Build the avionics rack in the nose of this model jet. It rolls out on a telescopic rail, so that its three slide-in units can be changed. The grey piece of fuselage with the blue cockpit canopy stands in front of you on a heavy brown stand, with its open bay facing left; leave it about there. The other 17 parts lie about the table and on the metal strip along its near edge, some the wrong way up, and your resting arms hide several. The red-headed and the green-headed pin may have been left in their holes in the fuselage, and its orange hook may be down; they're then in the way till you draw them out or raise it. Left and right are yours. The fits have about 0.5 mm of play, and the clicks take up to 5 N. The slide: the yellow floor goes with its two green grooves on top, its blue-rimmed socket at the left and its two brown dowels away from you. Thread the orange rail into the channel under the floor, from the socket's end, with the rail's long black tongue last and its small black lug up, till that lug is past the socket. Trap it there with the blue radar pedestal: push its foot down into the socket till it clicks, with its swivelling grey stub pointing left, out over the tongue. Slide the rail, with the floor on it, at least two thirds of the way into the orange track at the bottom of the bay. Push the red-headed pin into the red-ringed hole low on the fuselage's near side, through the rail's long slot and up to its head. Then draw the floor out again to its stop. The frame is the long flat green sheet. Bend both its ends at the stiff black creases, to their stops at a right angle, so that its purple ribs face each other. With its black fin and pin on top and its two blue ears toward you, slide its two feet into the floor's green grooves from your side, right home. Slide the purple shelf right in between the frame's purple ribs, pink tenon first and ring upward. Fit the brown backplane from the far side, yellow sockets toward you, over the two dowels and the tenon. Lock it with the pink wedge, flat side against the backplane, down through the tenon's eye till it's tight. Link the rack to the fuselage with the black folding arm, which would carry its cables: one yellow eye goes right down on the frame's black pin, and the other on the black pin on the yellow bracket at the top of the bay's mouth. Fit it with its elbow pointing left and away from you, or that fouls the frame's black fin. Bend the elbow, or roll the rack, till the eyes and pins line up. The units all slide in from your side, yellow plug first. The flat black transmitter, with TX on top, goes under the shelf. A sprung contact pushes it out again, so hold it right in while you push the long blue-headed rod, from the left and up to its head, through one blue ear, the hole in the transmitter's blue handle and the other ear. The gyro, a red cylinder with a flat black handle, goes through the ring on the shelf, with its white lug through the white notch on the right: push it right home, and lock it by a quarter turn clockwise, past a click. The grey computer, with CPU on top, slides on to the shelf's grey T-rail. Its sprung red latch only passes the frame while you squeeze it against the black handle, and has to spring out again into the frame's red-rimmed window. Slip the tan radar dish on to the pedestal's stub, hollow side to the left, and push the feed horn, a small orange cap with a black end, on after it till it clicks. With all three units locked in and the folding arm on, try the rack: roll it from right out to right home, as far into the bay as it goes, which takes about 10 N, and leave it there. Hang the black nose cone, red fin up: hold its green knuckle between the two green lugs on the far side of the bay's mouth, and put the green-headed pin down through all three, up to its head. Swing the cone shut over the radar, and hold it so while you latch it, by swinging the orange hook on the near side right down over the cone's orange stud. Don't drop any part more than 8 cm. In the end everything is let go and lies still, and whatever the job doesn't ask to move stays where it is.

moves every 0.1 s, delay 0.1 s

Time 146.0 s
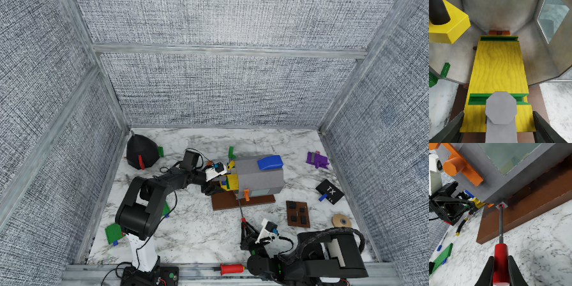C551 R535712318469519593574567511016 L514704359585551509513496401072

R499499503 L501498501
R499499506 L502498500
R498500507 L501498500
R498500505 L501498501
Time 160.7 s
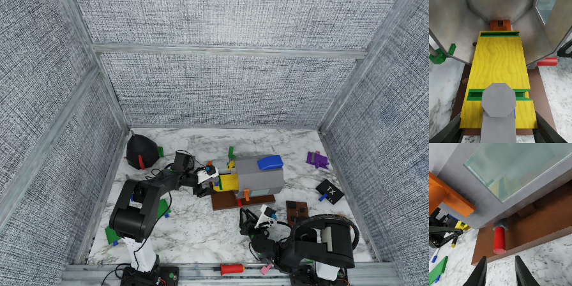C551 R536710331469519593574567511032 L505706357584552512513501401072

L479501496498498498500
L480501496498498498500
L479501496498498498500
L479502495497498499500
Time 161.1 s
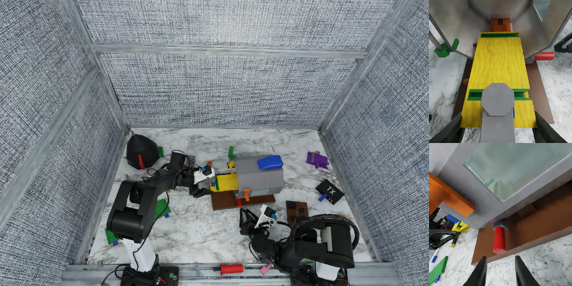C551 R536710331469519593574567511032 L501705357585552512513501401072

L481502496497498499500
L481502496497497499500
L482503496497497499500
L480503496497497499500
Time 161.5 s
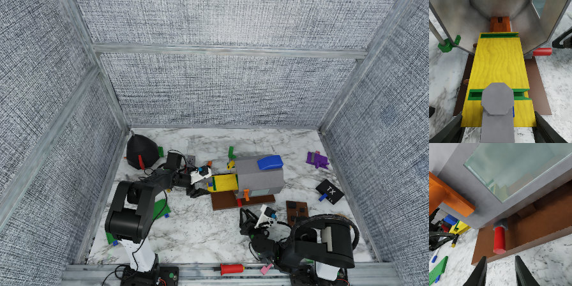C551 R536710331469519593574567511032 L498705356585552512513502401072

L478503495497497499500
L478503495496497499500
L478504495496497499500
L478504495496497499500
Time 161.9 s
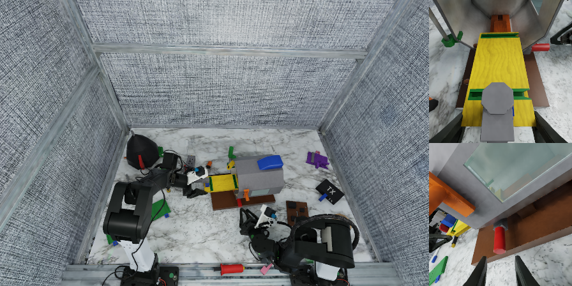C551 R536710331469519593574567511032 L494705356585552512513502401072

L479504495496497499500
L480505496495497499500
L480506496495497500500
L482505496495497500500
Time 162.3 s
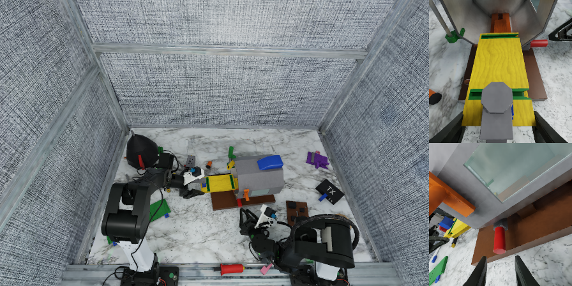C551 R536710331469519593574567511032 L491705355585551513513503401072

L484506497494496500500
L484507497494496501500
L482507497494496501500
L480508497494495501500
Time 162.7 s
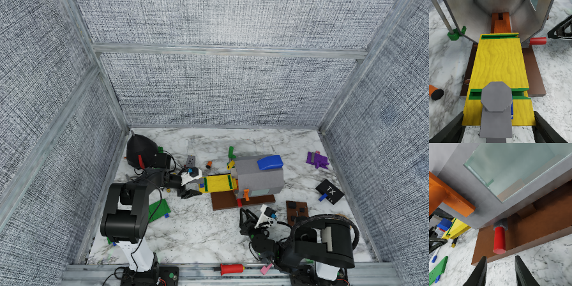C551 R536710331469519593574567511032 L489704355585551513513504401072

L483508497493495501500
L486508498493496501500
L488508498493496501500
L489508498494496501500
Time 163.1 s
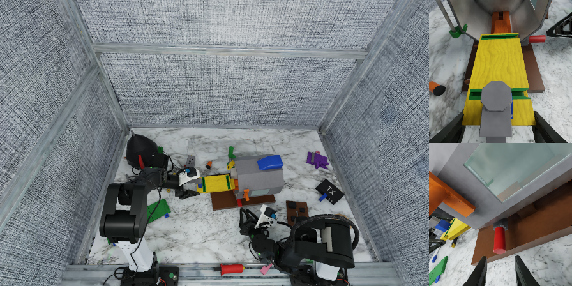C551 R536710331469519593574567511032 L487704355585551513513504401072

L489508498493496501500
L489508498493496501500
L489508498493496501500
L489508498494496501500
L493504500497497501500
L497499501500499501500
L497500501
L497500501
L497500501499498500516
L497500501499498500516
L497503499497498500510
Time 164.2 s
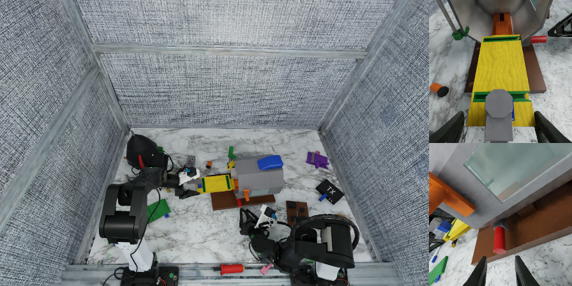C551 R536710331469519593574567511032 L487701357585550517513510401087

L497512494492498500500
L497514494492498500500
L497513494492498500500
L489508493493499500500
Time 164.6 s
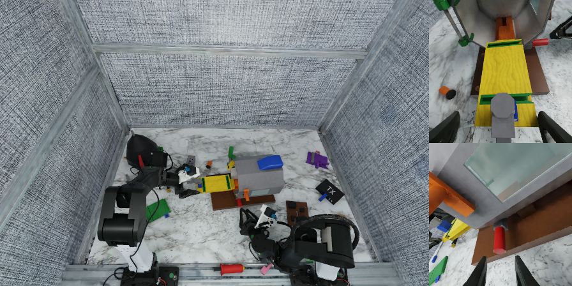C551 R536710331469519593574567511032 L487701357585550517513510401087

L481503491493499501500
L480499491495500501500
L487496491497501501500
L494497489497503500500
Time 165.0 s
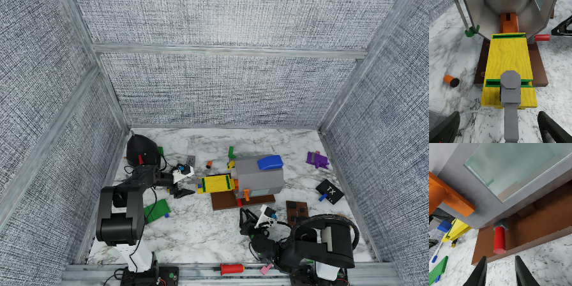C551 R536710331469519593574567511032 L481701357584551519517507402087

L497498488496503500500
L496495490497503499500
L496495491497503499500
L498496491497502499500
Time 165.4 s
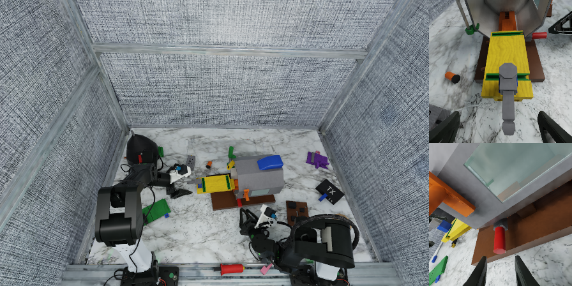C551 R536710331469519593574567511032 L478700356584551518517507402087

L501498491497502499500
L503500491496502499500
L504500492497502499500
L504499492497502499500
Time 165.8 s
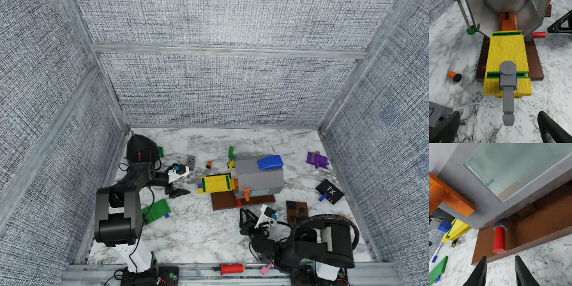C551 R536710331469519593574567511032 L477699356584551518516507402087

L504499493497502499500
L503499494497502499500
L503499496
L502499498
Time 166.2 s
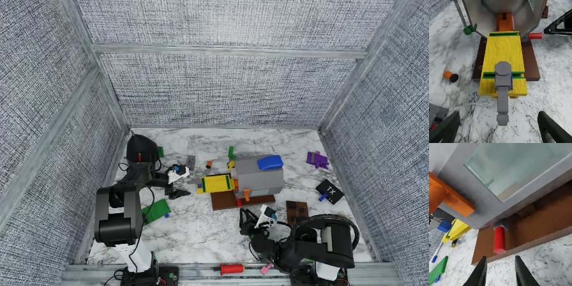C551 R536710331469519593574567511032 L477699354584551516515505401087

L502501499
hold
hold
hold
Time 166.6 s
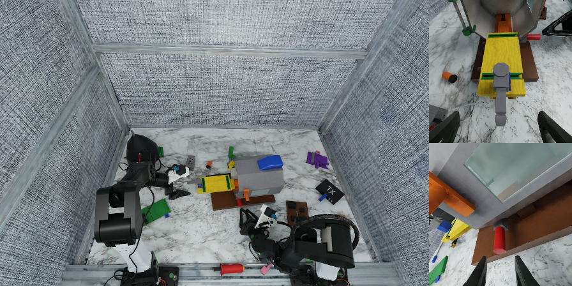C551 R536710331469519593574567511032 L477698354585551515515505401087

L492491496497487501495
L483480491493474503495
L475470486490463504495
L469464490490456507495
L465471494488453507495
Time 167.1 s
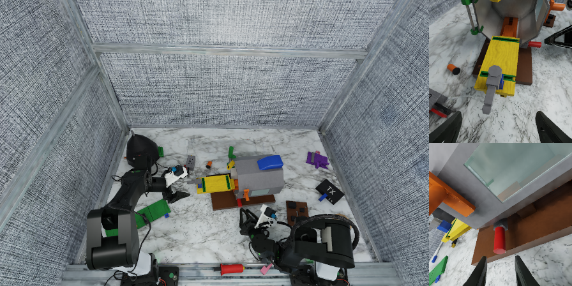C551 R536710331469519593574567511032 L475691348580553529534499406082

L463482493484451506495
L459493492482449505495
L457499489482448505495
L455511484482447505495
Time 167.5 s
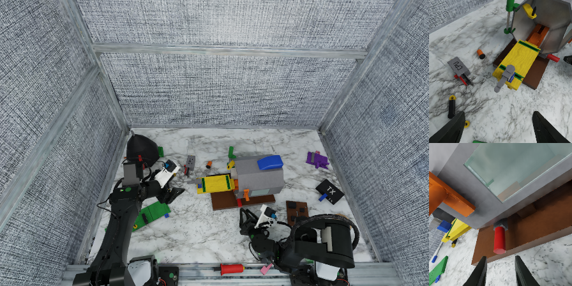C551 R536710331469519593574567511032 L466680343557561555573493432074

L453519481482447506495
L451535477482447506495
L448545475483447506495
L446554472484446506495
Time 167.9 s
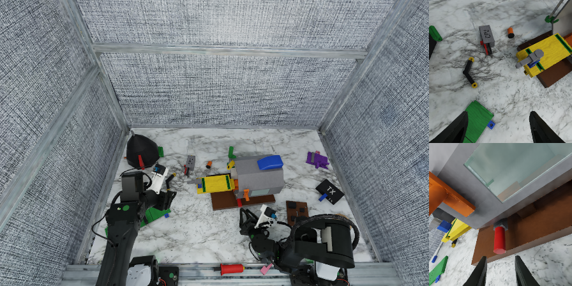C551 R536710331469519593574567511032 L458685336532572562594487467068

L445554472486446507495
L445552473488447508495
L445550473489447508495
L449542476492453509495
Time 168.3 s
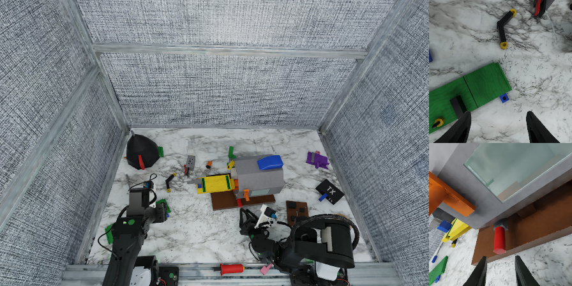C551 R536710331469519593574567511032 L448702325503585553598488513061

L455533480495459509495
L466517490499471509495
L475505499503480508495
L481499504505487507495
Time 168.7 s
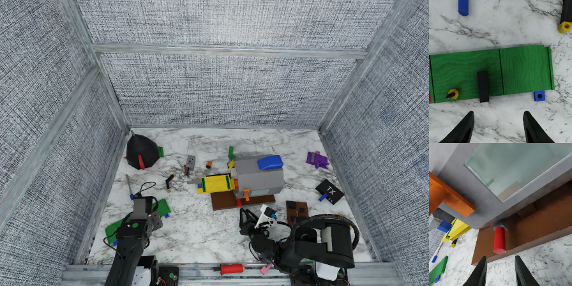C551 R536710331469519593574567511032 L441713318485590542590495544055

L483498504505491507495
L485498503504493507495
L486499503503494507495
L487499502503494507495
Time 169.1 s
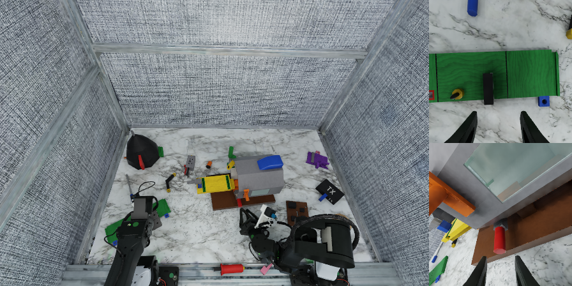C551 R536710331469519593574567511032 L440713318482589541588495548048

L490499501502496505495
L493499500501497504495
L496498501501499502495
L498499500501500501495
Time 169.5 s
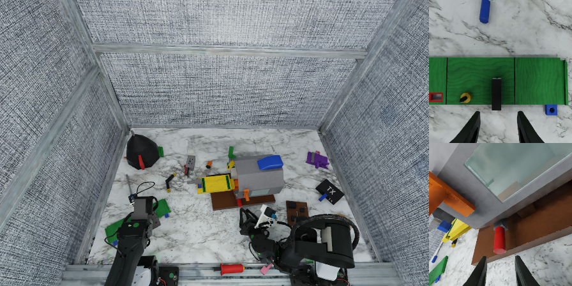C551 R536710331469519593574567511032 L437713319476587542586498552041

hold
hold
hold
hold
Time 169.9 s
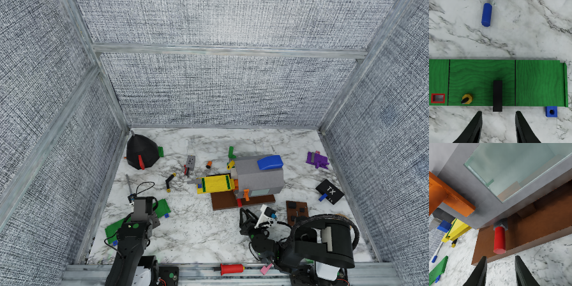C551 R536710331469519593574567511032 L437712319475587543585498552038

hold
L500503501
L499506502
L499508504
L499507505
L500507507
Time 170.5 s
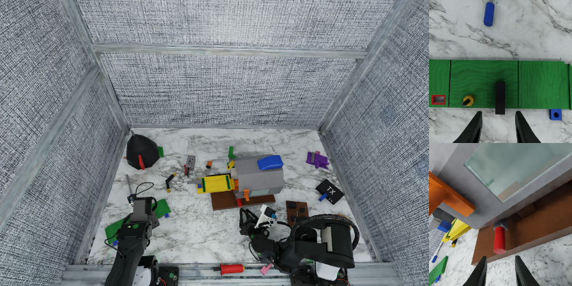C551 R536710331469519593574567511032 L436714319474587543585499553038

L500507508
L500507508
L500506508
L501506509
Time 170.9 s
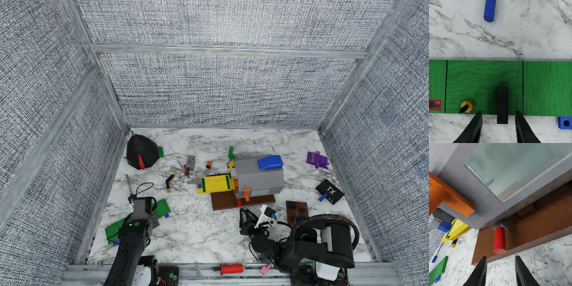C551 R536710331469519593574567511032 L435717319474587541585501553038

L501506509
L502504507
L502504508
L502504508
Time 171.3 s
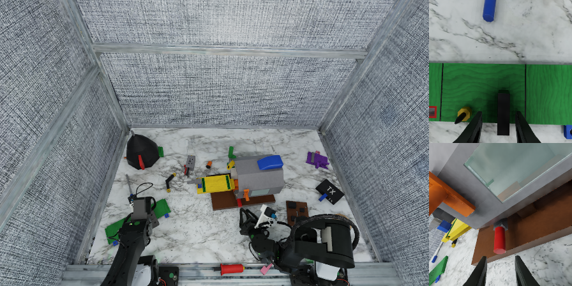C551 R536710331469519593574567511032 L434719321474587542585500553038

L502504506
L503502505
L504500505
L504500504501501498463
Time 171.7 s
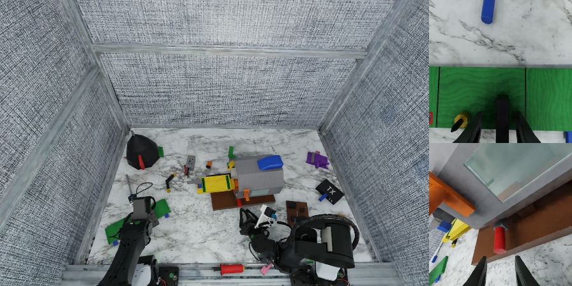C551 R536710331469519593574567511032 L433720322474587542585500553038

L504500502500501498463
L504500502500501498485
L504500501500501499490
L503500501500501499489
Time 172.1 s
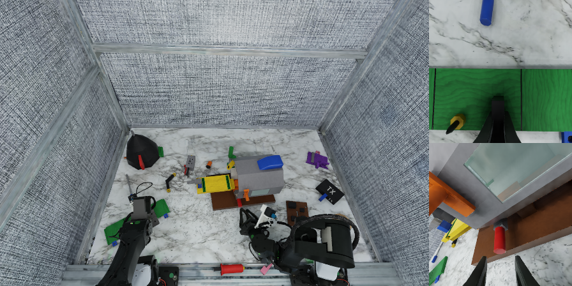C551 R536710331469519593574567511032 L433720322474587542585500553012

L502500501500501499489
L502500501
L502500501
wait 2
R497487480499489507495 L501494500
R493474459497478515495 L501487500
R483457453497472513491 L501481500
R473448460498472509493 L500476501
R464452480501477492491 L500472502502501501490
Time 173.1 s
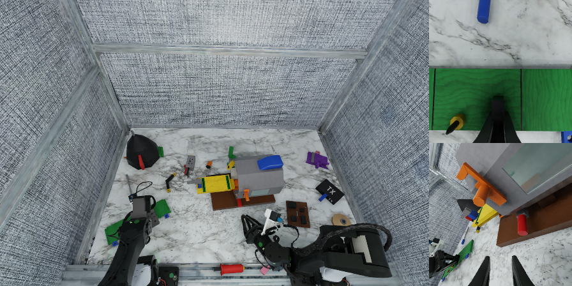C551 R533698320449513585559577524023 L435719322476588541586499552012

R459465493505481475494 L502471501503502501490
R455475501507484463492 L510475497506507500490
R457480505509486458495 L517478494508512499490
R461479507510487458495 L523481494510516499490
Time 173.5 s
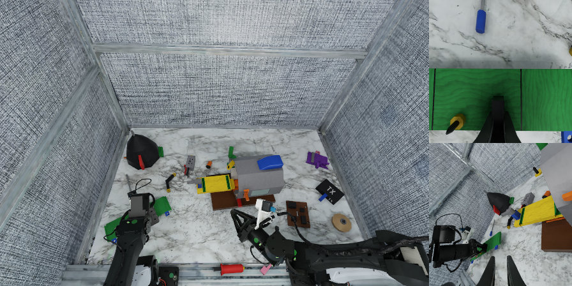C551 R519676317434511575557572539013 L437711322480586546588495548012

R463476507511487460500 L526485493510519499490
R462477510511486459500 L529488496509520500490
R462478512511486459500 L529487499508520501490
R479512524509487465493 L529481506509519502490
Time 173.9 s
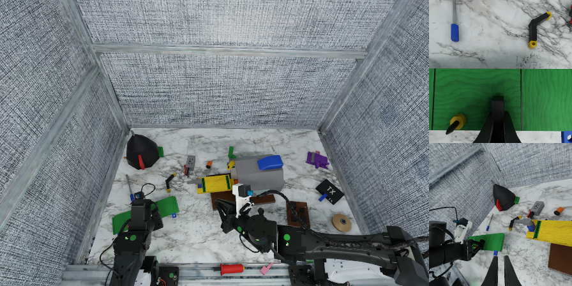C551 R504661319431523569570548554008 L445705321492580560595488529012

R497546533507488472493 L527478511510518503490
R509556526503491478500 L526471515512517503490
R504539512501493486500 L525463520515516502490
R496509499502493496500 L526456525518516501490
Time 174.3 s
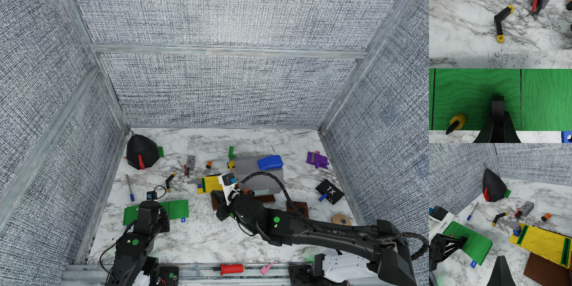C551 R503671330435539565575524561000 L456703322506577563599488505012

R495499497502495499500 L527454527519516501490
R497499498502497500500 L529455526519517501490
R498499499 L530454526520518501490
R498499500 L530452527521518500490
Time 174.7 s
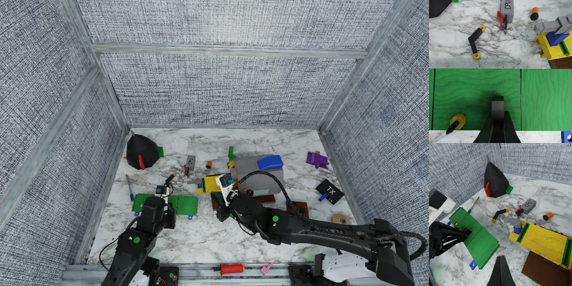C551 R503671329433539563573522564000 L463697326516572568599489488012

L530451527521518500490
L532449527521518499490
L533448526522518499490
L534446525522519498490
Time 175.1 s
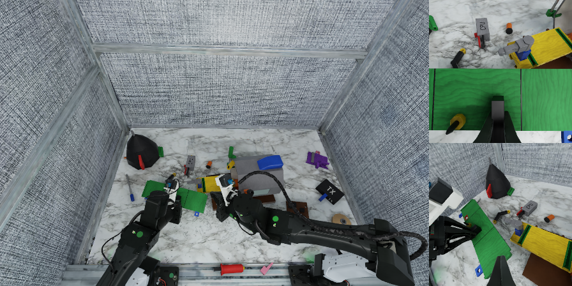C551 R502671329432537563572522565000 L472689331530565570594492468012

L534445525523519498490
L524452521520514498490
L515459515517509497490
L508466511514504497490
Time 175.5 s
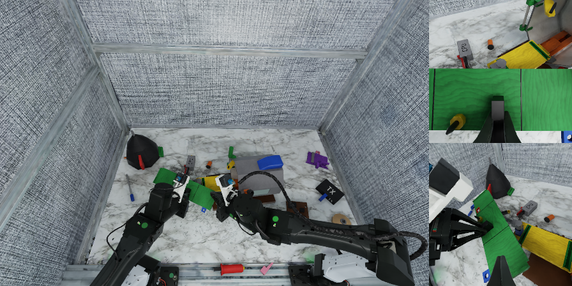C551 R502671329432537563572522565000 L479684335540560570588495453012

L505470510512502497490
L504470510512501498490
L503471510512500498490
L502474509511500498490
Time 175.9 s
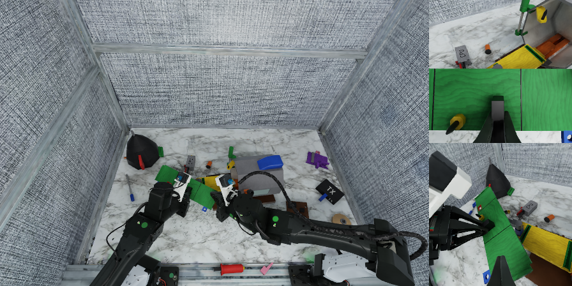C551 R502671329432537563572522565000 L480682336542558570587496451012

L501481506508500498490
L500490503504499499490
L499496502
hold
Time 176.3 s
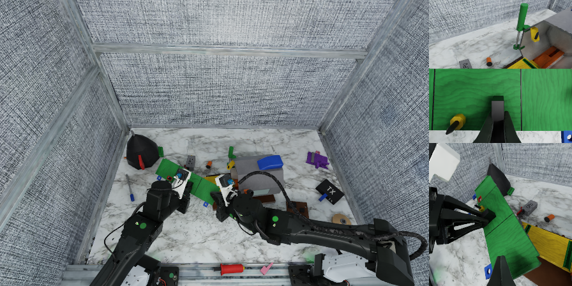C551 R502671329432537563572522565000 L481677338543551574587498450012

hold
hold
hold
hold
hold
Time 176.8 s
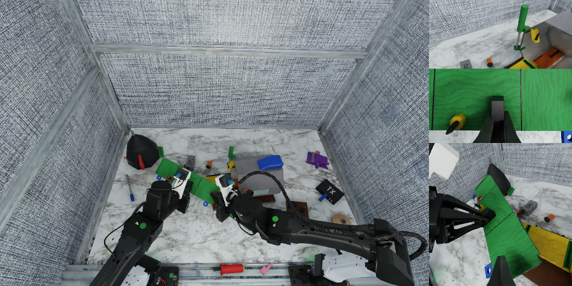C551 R502671329432537563572522565000 L481676338543551575587499451012

hold
R503508505
R506516511
R507524514
R506524516
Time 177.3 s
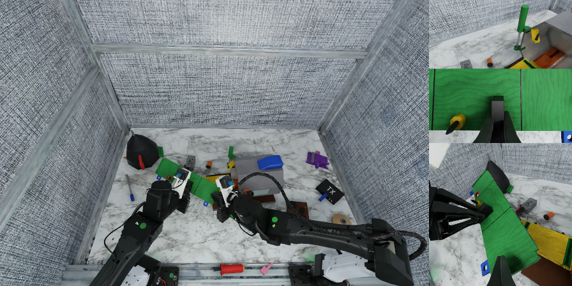C551 R503675330432539563573522565000 L481676338543551575587499451012

R503522518
R500523520
R495522522
R492521523
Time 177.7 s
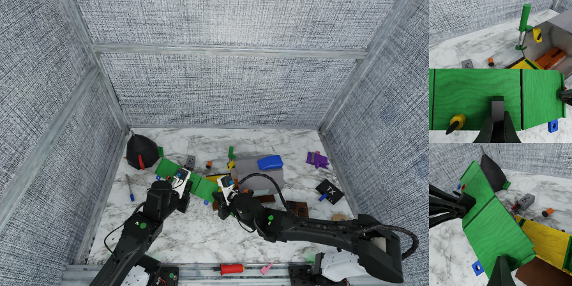C551 R504683335432538562573523565000 L480677338542551575588499452012

R489516523
R487511521
R487503518 L501498500
R487499516 L501497500
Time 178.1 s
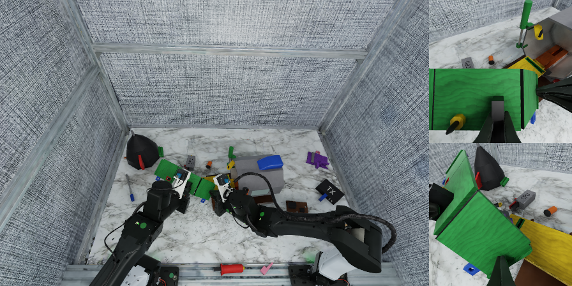C551 R501691340432539562573523565000 L480677338541552575588499452012

R488496514 L501497500
R489495513 L501497500
R491493511 L502497500
R491491511 L502497500
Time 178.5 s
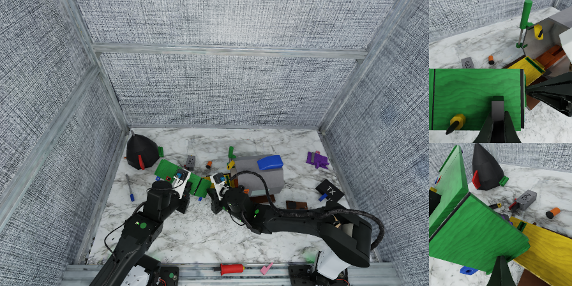C551 R498693343433540562573522565000 L480677338541552575588499452012

R489490511 L501497500
R488490511 L501498500
R488490511 L501498500
R491490509 L502499500
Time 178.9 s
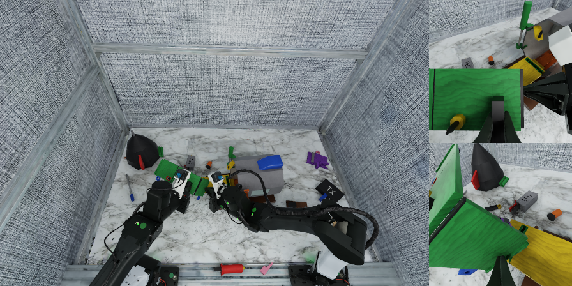C551 R496694345433540562573522565000 L480677338541552575588499452012

R493490507
R494489506
R494489505
R494490505
R494490505
